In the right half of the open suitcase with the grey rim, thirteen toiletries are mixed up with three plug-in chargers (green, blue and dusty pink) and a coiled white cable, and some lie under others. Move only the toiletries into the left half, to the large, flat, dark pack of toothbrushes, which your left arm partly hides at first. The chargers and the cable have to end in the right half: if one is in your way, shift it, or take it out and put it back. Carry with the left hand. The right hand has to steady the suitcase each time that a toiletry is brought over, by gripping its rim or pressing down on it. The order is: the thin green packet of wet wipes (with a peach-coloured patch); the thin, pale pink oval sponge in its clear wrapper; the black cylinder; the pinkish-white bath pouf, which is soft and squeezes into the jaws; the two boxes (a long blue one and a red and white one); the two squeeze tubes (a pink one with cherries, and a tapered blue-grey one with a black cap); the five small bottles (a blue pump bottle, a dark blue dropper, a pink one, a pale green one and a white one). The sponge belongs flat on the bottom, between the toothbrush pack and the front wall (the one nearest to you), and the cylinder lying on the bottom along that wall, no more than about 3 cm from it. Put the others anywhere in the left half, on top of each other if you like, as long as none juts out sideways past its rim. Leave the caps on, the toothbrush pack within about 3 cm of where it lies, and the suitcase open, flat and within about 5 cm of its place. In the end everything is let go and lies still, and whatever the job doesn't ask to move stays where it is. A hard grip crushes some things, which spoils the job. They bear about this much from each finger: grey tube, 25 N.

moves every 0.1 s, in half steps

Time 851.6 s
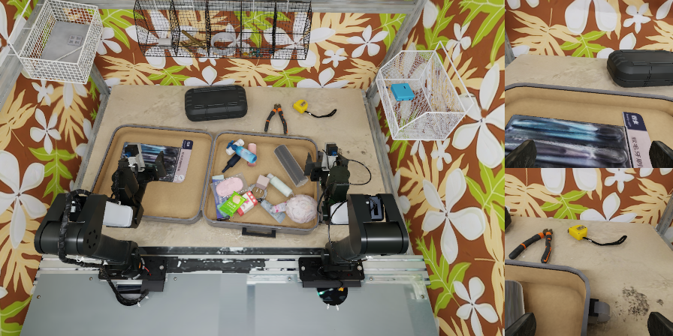C561 R566712379499525597600495502091 L418710377505519598600493497092

R499504498484500504494 L519500490490506498500
R499506498467498506494 L539500479481512499500
R497502499457498509491 L558496469472518499500
R496506497450498513493 L568502466465520498500
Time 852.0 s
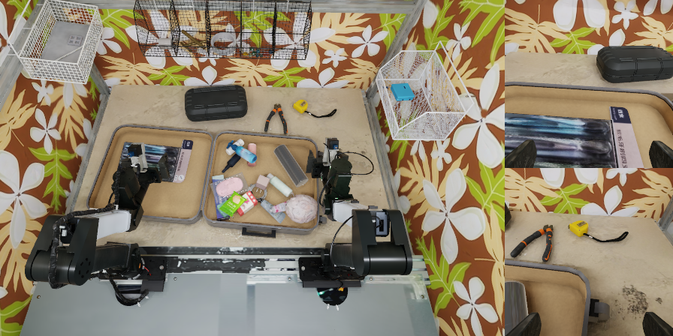C561 R566709380498534594600497503082 L424706374511524596599493490092

R495536487437498513490 L569518463454520499495
R495552478431500514493 L568532457446520501495
R495548473431500514491 L564538454445520502500
R495538473433500515494 L562534451446518504500
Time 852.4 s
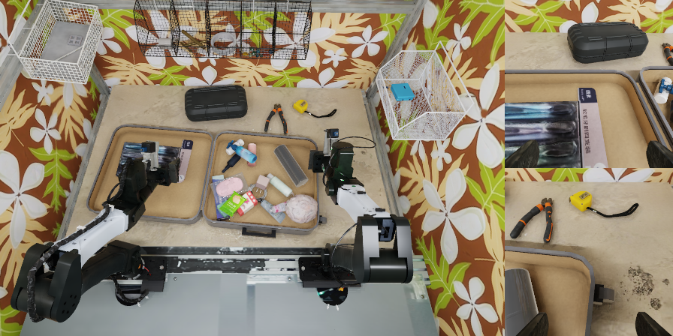C561 R565711381496555583600502504071 L435706370523539589597490480087

R495536473433500515491 L561528449449518507500
R496538471433502515494 L563518448452518508500
R494534467433502515491 L561510449455516508495
R494530467435502514493 L559508450456516510495
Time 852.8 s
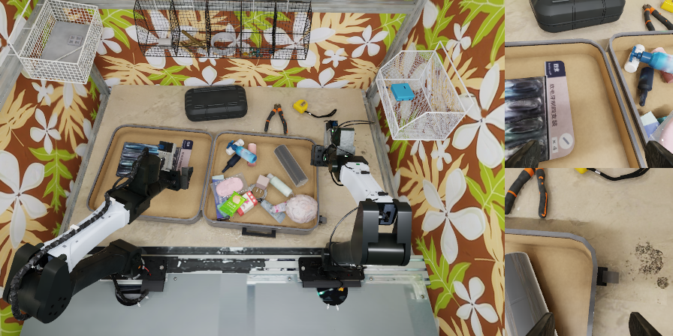C561 R565714380493579561600508502059 L449708362533561572594486469084

R494524467437502513490 L558512451455514513495
R493522465437502513493 L555514450457514516500
R494520463436504512491 L555510450459514517500
R494518463436504512494 L555506450460514519500
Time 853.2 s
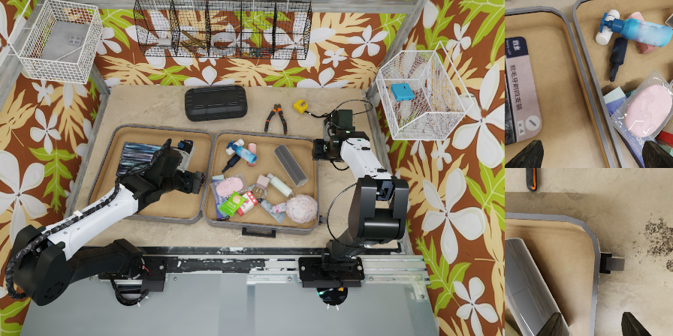C561 R565715380490591541599512499049 L459708356536574557591485462080

R493516461434504513491 L553504451461512521500
R494516458434506513493 L553504451464512522500
R494512458450504509500 L551504450466512525495
R494508455465504507500 L551502450467512527495
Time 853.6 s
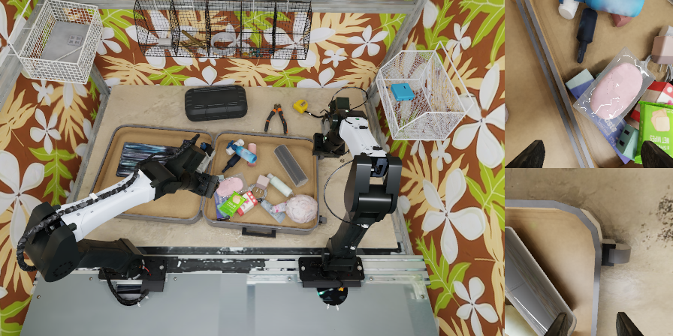C561 R564717379487598515599514494040 L472708349533587537588486454077

R494502460478504505500 L549502451469512530500
R495498473485504506500 L548500449470512532500
R496496484491504505500 L540502452472510533500
R496496488493502504500 L531502456476508531500
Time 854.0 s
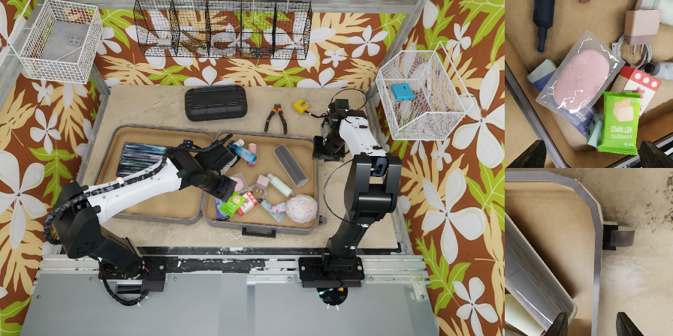C561 R564717376486599509599514493040 L483708343524595522585490448076

R498496492495502503500 L518504461479506529500
R500498496 L501502472486502521500
L498502476488502520494
L499500480490502519494
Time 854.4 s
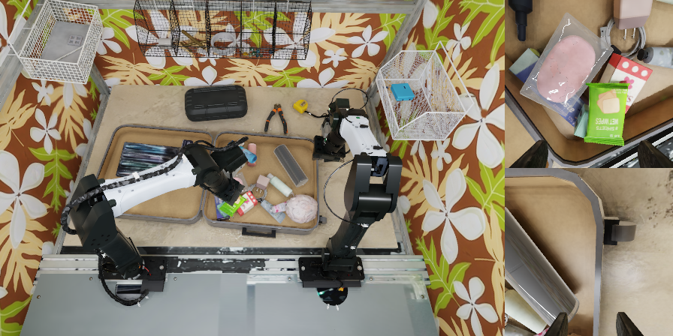C561 R564717375485599507598515492040 L487708339517598514584494445072

L508498482492504518500
L506500481492504515500
L501500481492502515500
L500500484494502514500
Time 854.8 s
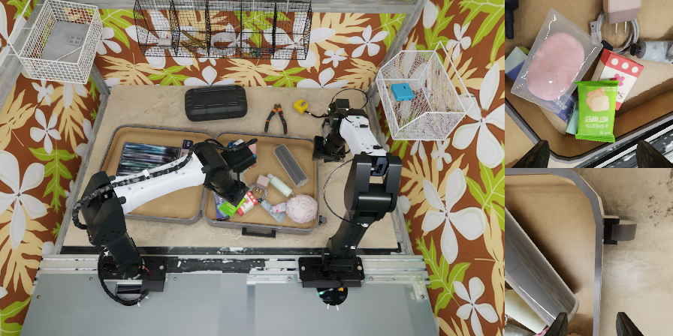C561 R564717375485599507598515492040 L489708338513599511582495443070

L504498486494502514500
L501500486494502514500
L497500490496500514500
L491500491497500511500
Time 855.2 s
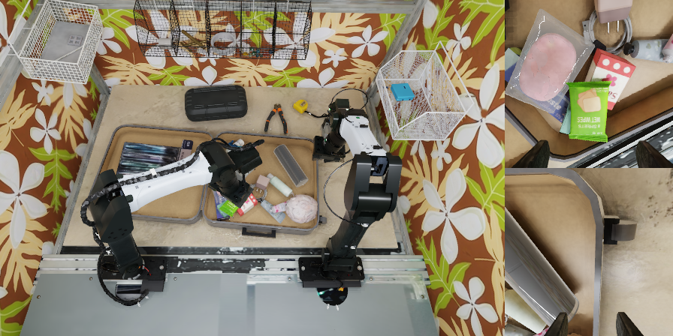C561 R564717375485599507598515492040 L492708337510599509582496442070

L489500492498500510500
L490500494499500507500
L491500496499500507500
L494500497499498507500
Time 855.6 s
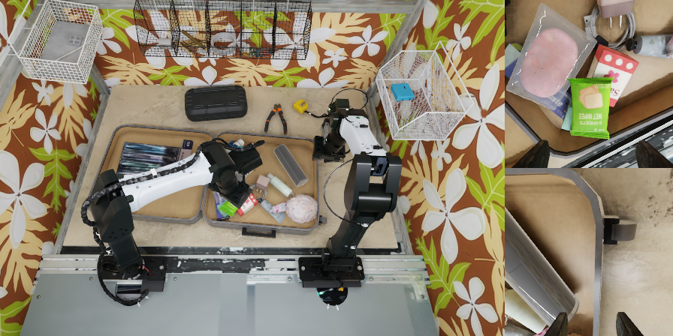C561 R564717375485599507598515492040 L491708336509599508582498442070

L496500497
hold
hold
hold
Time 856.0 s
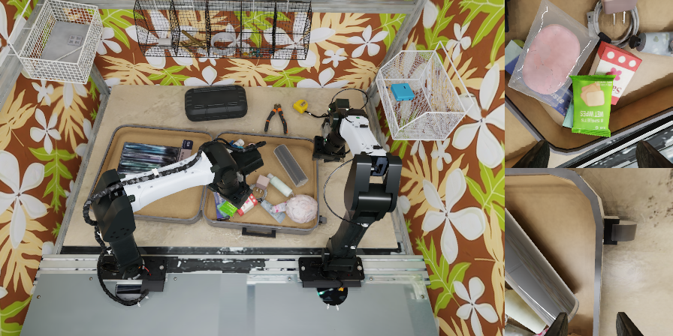C561 R564717375485599507598515492040 L490708336506599508582500443070

hold
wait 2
R500514500 L504518503502502504500
R500530500 L506536503504502507500
R499542498 L506554503504502507500
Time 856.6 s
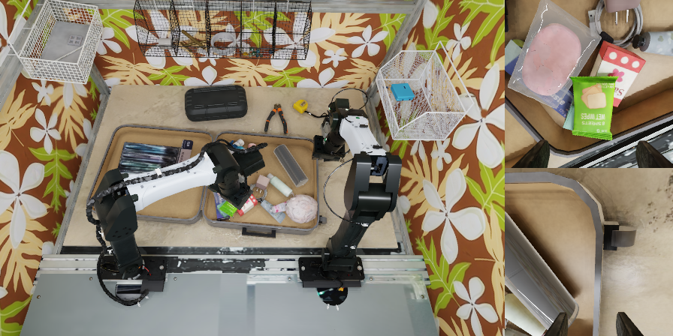C561 R564718376485599509598516492040 L491710336504600509582502442070

R501550493 L503560501
R500546491 L498556501
R499530494 L502536504
R499524494 L505530504
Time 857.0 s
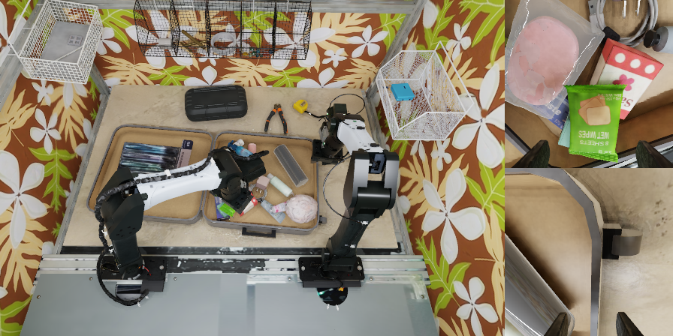C561 R564723376485599508598516492040 L491717336502600509581504442070

R499524494 L504528503
R499526489 L497532499
R500528487 L497532499
R498526488 L497530499
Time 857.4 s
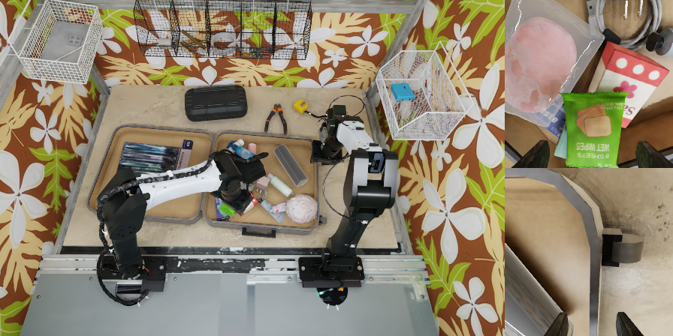C561 R564725377485598509598516492040 L491720336502600509581504442070

R498524488 L497530499
R499524489 L497528499
R500520487 L497524499
R500518487 L497518499
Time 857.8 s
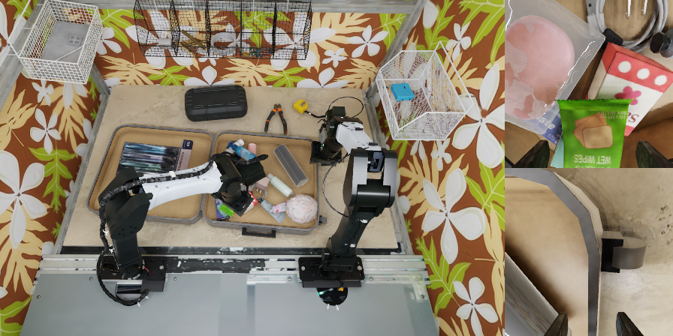C561 R564727377485598509598516492040 L491722336503599510581503442070

R499514485 L497514499
R499514485 L495512498
R499514485 L495512498
R499514485 L494512497
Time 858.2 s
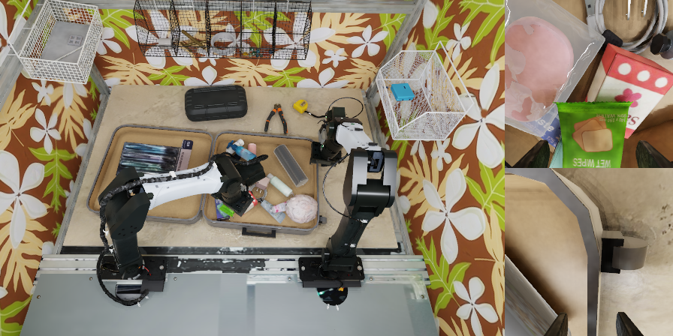C561 R564728377485599509598516492040 L491723336503599510581503442070

R498510488 L495510498
R498506492 L497506499
R500502496
hold
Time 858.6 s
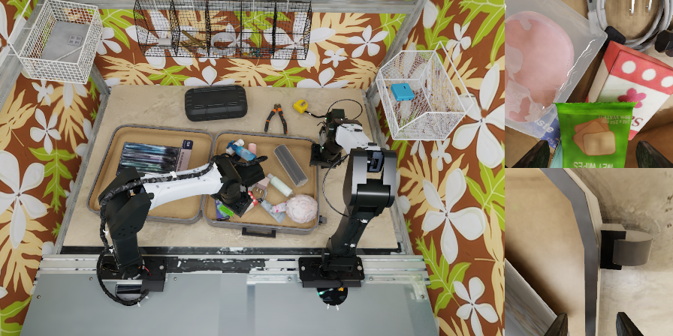C561 R564729375485599507598515492040 L490724336502599510581504442070

hold
hold
R500500500500500500495 L500500500500500500495
R500500500500500500495 L500500500500500500495
R500500500500500500492 L500500500500500500492
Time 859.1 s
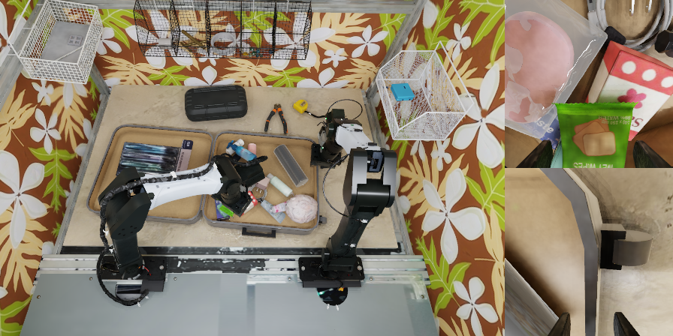C561 R564729375485599507598515492035 L490724336502599510581504442065

R500500500500500500492 L500500500500500500492
R500500500500500500492 L500500500500500500492
R500500500500500500492 L500500500500500500492
R500498500500500500492 L500500500500500500492
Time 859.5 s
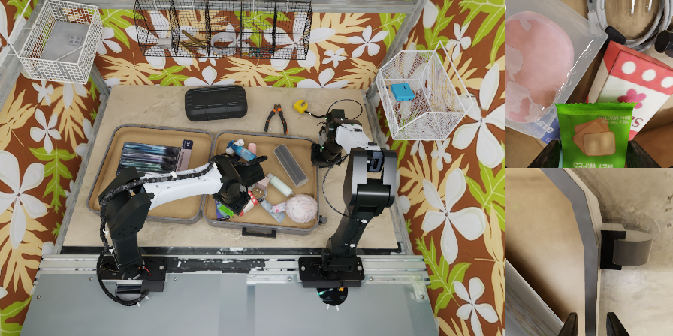C561 R564729375485599507598515492023 L490724336502599510581504442052

R500500500500500500492 L500500500500500500492
R500500500500500500492 L500500500500500500492
R500498500500500500492 L500500500500500500492
R500500500500500500493 L500500500500500500492
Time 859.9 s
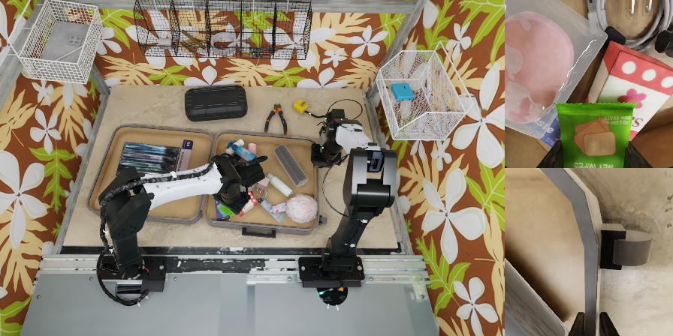C561 R564729375485599507598515492013 L490724336502599510581504442045

R500500500500500500494 L500500500500500500492
R500500500500500500495 L500500500500500500495
R500500500500500500495 L500500500500500500495
R500500500500500500495 L500500500500500500506
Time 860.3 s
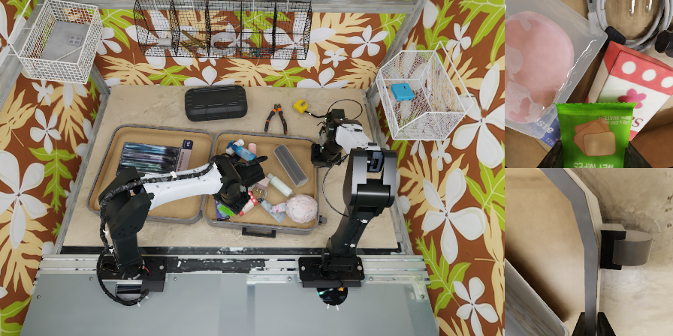C561 R564729375485599507598515492009 L490724336502599510581504442044

R500500500500500500495
R500500500500500500506
hold
hold
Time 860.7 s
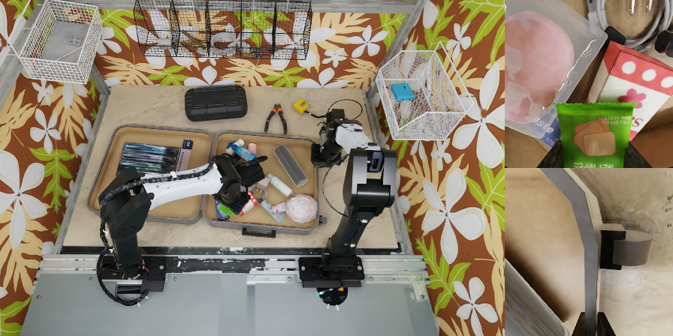C561 R564729375485599507598515492009 L490724336502599510581504442044

hold
L497478499
L497456499
L485440506500508500500
L471428513499516498500
L451440519498530496500
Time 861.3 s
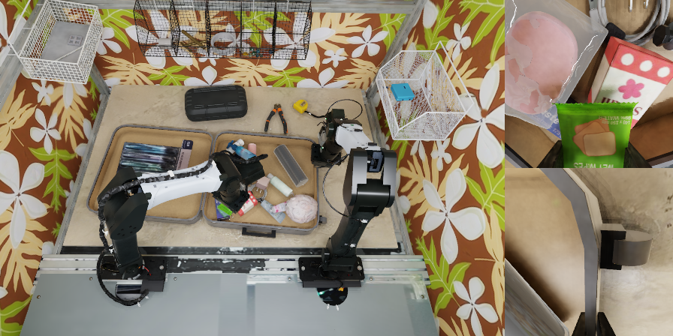C561 R564729375485599507598515492009 L488720336501600509579505439044

L436452525495542496500
L432466525496550493500
L431480519494558497500
L434486517494562494500
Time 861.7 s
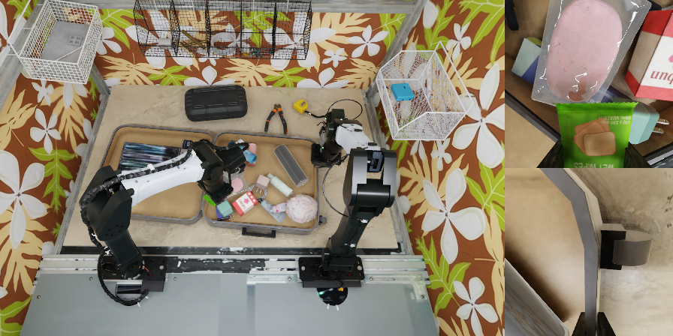C561 R564729375485599507598515492009 L477718342501600506566504425044

L440484519495566491500
L442482519498566488500
L446480522499566485500
L448484521500566484500
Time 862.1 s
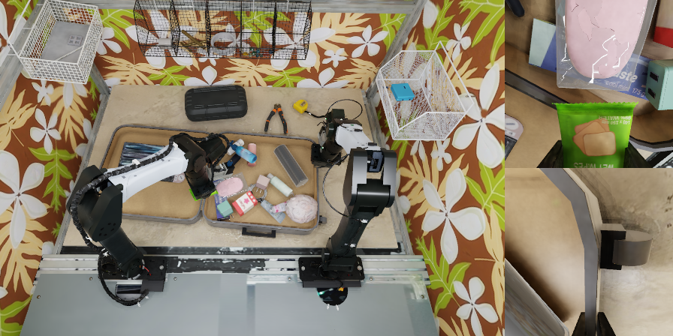C561 R564729375485599507598515492009 L466719345502600501547500412044

L448486521501566481500
L450492520503568480500
L453492523505568479500
L461506521507568478500
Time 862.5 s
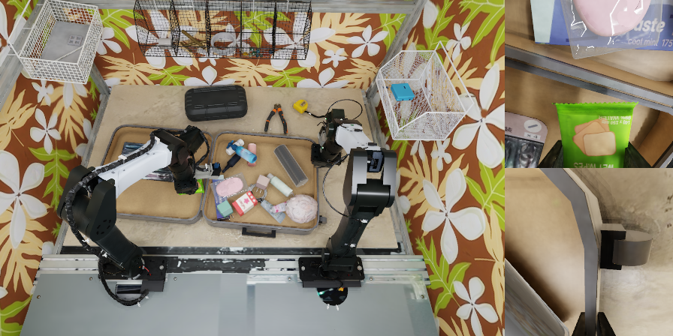C561 R564729375485599507598515492009 L453721349507600497519496402044

L469516519508568477500
L488530511509554479500
L503532510508540482500
L514530509508526482500
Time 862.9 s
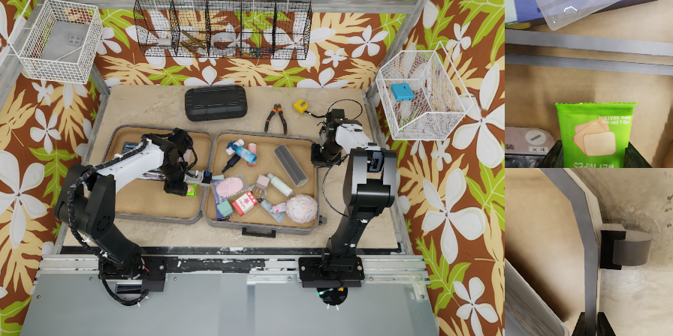C561 R564729375485599507598515492009 L448728350511599497497497400044

L517516511508516485500
L516516509504510486500
L517514507502506487500
L515516503501504488500
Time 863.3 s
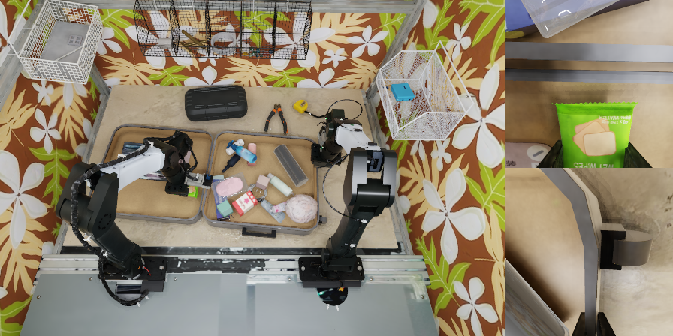C561 R564729375485599507598515492009 L449731351513599499493500400044

L513516500499504489500
L514512501499504489500
L514512501499504489500
L516512500499504489500
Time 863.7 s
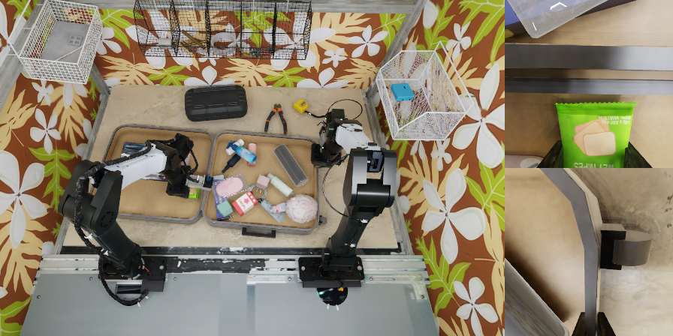C561 R564729375485599507598515492009 L449735351513599498493499400044

L515510499499504489500
L513504500500504491500
L513498500500504491500
L513496500500502491500
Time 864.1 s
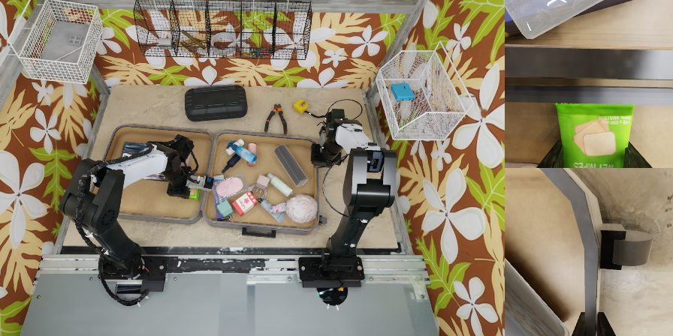C561 R564729375485599507598515492009 L449736352513599499493500400044

L512496496497502490500
L510496497498502492500
L510496497498502492500
L507496496499502494500
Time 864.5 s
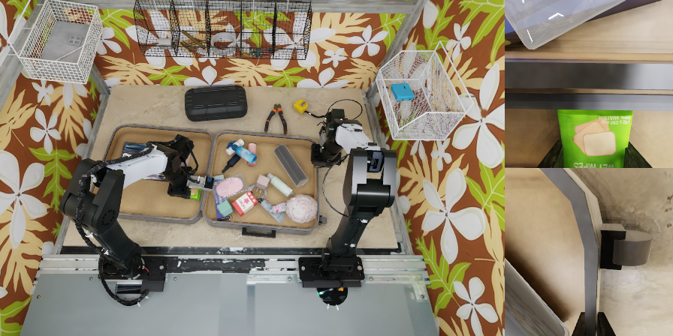C561 R564729375485599507598515492009 L450736351516599498492500400044

L505496497
hold
hold
L499496503
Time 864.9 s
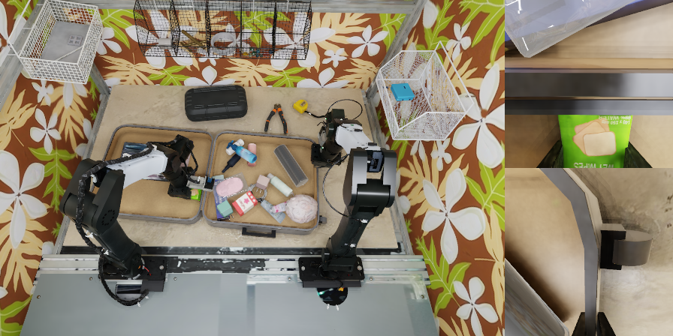C561 R564729375485599507598515492009 L451736351517598498491499400044

L499496503
L499496503
L499496503
L499496503
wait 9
